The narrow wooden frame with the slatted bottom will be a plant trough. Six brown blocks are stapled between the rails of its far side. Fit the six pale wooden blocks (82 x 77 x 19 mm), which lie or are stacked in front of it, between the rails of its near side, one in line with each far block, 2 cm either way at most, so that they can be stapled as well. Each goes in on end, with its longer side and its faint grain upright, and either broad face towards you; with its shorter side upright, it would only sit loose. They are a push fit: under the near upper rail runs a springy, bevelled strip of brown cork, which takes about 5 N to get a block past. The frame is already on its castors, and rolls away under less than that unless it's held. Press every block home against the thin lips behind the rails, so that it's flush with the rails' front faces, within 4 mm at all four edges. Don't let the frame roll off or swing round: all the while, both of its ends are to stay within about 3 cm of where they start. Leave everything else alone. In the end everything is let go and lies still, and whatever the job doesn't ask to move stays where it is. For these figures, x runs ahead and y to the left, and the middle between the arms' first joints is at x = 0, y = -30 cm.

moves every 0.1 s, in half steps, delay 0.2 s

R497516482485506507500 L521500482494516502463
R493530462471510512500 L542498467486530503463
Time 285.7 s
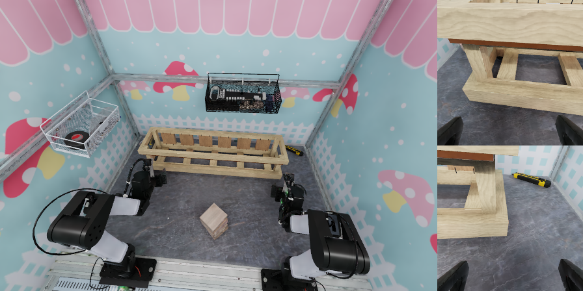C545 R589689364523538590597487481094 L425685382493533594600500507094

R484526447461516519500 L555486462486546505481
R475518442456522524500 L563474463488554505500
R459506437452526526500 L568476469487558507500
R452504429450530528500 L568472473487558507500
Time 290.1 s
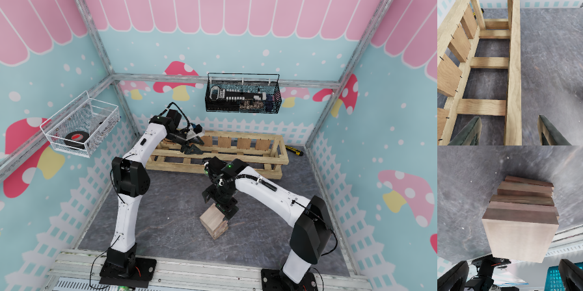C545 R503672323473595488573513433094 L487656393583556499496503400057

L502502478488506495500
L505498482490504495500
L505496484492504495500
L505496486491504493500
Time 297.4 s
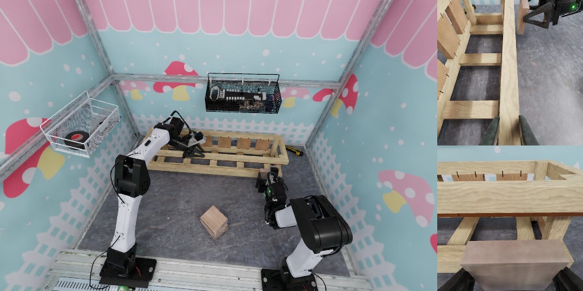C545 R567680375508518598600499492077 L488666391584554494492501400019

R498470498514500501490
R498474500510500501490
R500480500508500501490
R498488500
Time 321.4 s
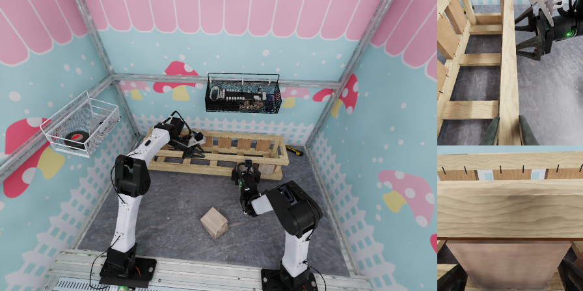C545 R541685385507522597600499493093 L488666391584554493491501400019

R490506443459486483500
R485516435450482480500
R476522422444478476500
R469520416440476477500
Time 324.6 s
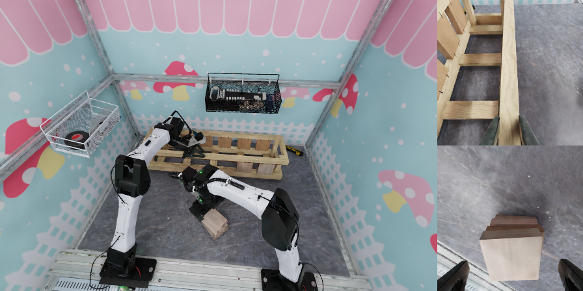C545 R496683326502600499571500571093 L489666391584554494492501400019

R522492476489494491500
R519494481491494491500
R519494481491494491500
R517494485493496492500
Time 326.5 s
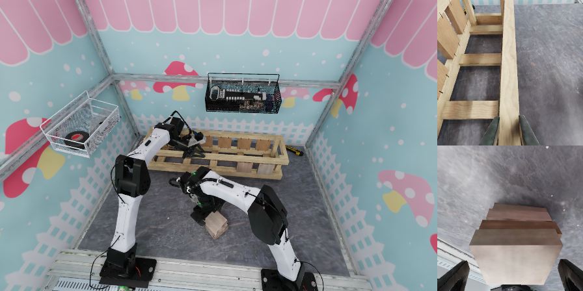C545 R499690322514598486567501574093 L489666391584554494492501400019

R498514504500500498460
R500508504500500498460
R500506504500500500460
R500504504500500500460
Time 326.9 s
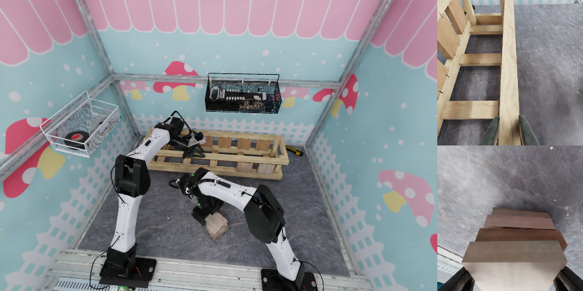C545 R499692323516598485567501574077 L489666391584554494492501400019

R500504504500500500460
R497484508506502506490
R493462513513504511490
R492442523527510516490
R490424531542516521490
R493414535552520526490
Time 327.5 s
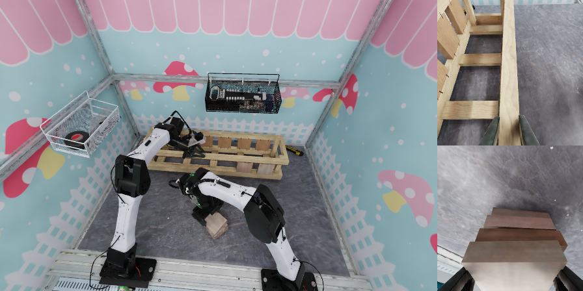C545 R498692323515598486567500574077 L489666391584554494492501400019

R501420538556522524490
R501436540556524524490
R500448546556524522490
R500452554556524524490
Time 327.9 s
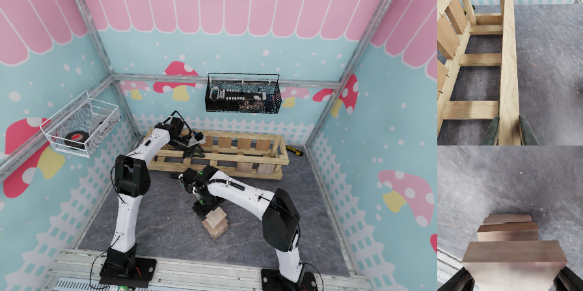C545 R498682327504600505573494568077 L489666391584554494492501400019

R499448562558524526490
R499446566560524527490
R500444572562524529490
R500446576563524531490
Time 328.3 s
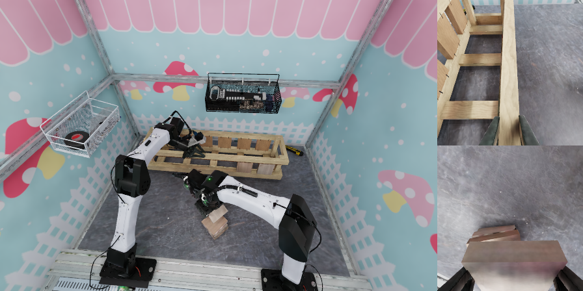C545 R500678332499596526580485559077 L489666391584554494492501400019

R500446580565524531490
R501446584565526533490
R503442588567526535490
R505440592567528537490
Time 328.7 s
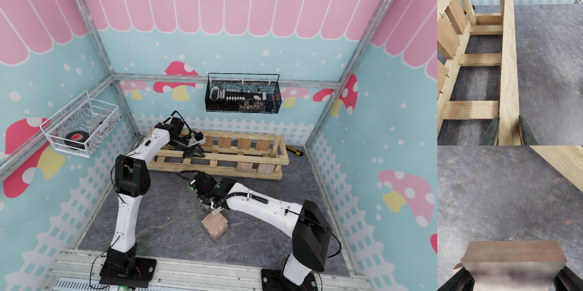C545 R502677339493587548585480549077 L489666391584554494492501400019

R507436594567528537490
R507432594569528537490
R509430592569528539490
R511428589571528539490
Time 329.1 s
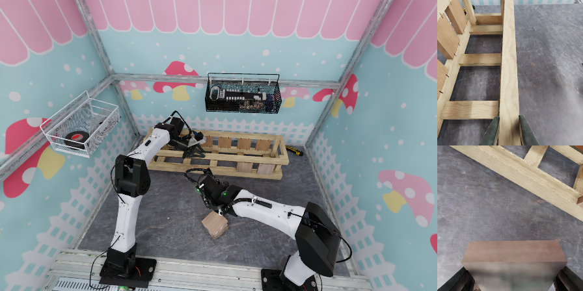C545 R504677349491573567591478536077 L489666391584554494492501400019

R513424587571528541490
R513424583571528539490
R516432579571528539490
R520452571565528533490
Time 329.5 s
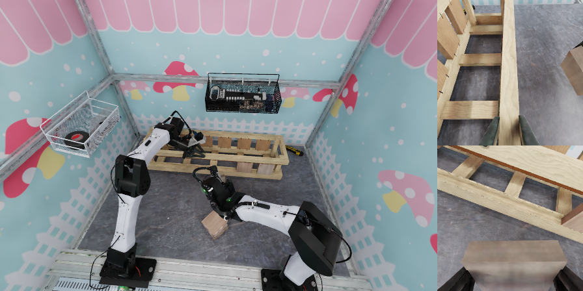C545 R506676360491553584596481522077 L489666391584554494492501400019

R523462562561526531490
R522462554556526530490
R520458545552524528490
R519454535546520526490
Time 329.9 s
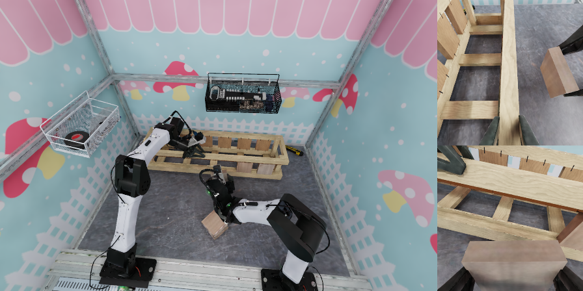C545 R508679369496533594598485509077 L489666391584554494492501400019

R518446523538516525490
R519450517534514523490
R517456515530514520490
R517470515525512518490
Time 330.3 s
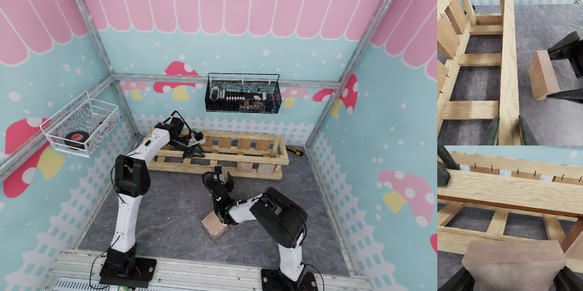C545 R508679374500519598599489502077 L489666391584554494492501400019

R517474515523512516490
R517470517525512518490
R513466517525512518490
R511460513523510518490
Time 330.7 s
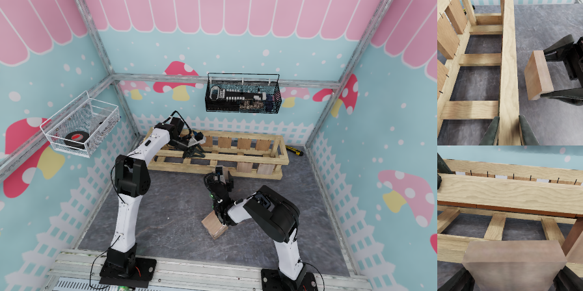C545 R509681376503513599600490498077 L489666391584554494492501400019

R509452507521510518490
R510450505519508519490
R510454503517508517490
R508460501515506515490
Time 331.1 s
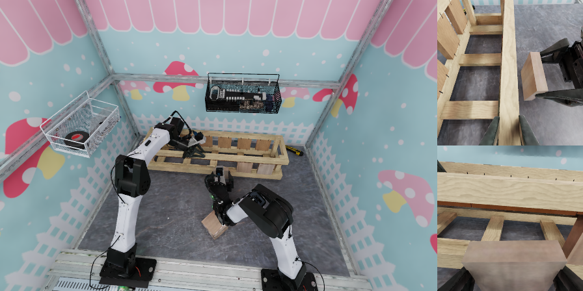C545 R510682378505509599600492496077 L489666391584554494492501400019

R510464501513506513490
R508468501511506511490
R506474502509504509490
R504480502507502508490
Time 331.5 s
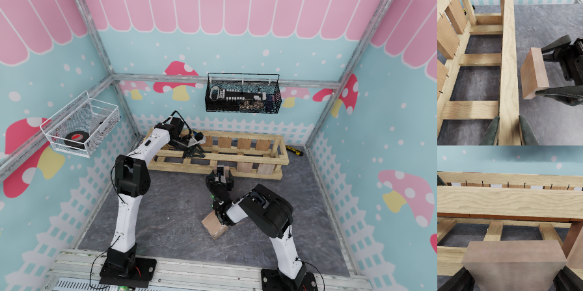C545 R510679378506506600600495494077 L489666391584554494492501400019

R502486502504500506490
R500490500
R498494500
R498496500
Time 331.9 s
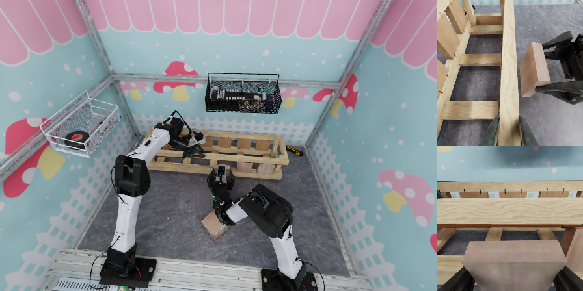C545 R511677378508503600600498492077 L489666391584554494492501400019

R498496500
R498496500
R498496500
R498496500
R498496500
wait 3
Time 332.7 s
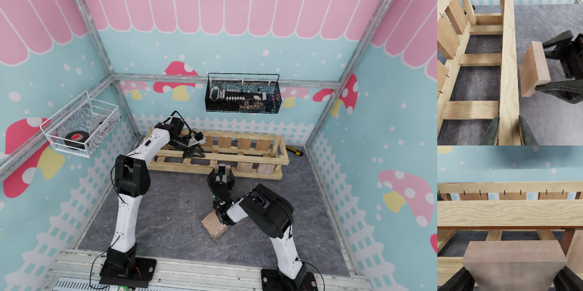C545 R511676378508503600600499492077 L489666391584554494492501400019

hold
hold
hold
hold
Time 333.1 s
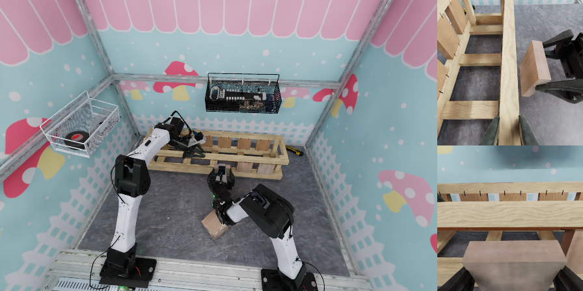C545 R511676378508503600600499492077 L489666391584554494492501400019

hold
R499504514
R498506528500498504490
R499506536
R501518536
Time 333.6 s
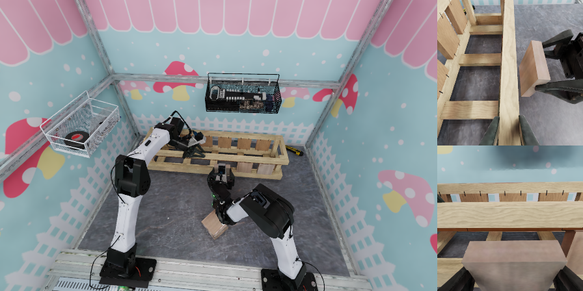C545 R511675379508502600600499492077 L489666391584554494492501400019

R500536526496500496490
R497550518494500494490
R497566510489500491490
R501572508485500487490
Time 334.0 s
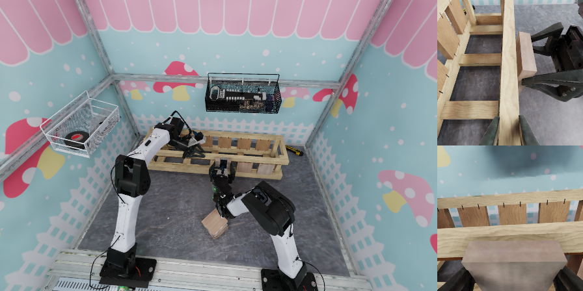C545 R512672385508500600600504492077 L489666391584554494492501400019

R502568506479498488490
R502566506475498488490
R502558506473498492490
R505546508471500494490
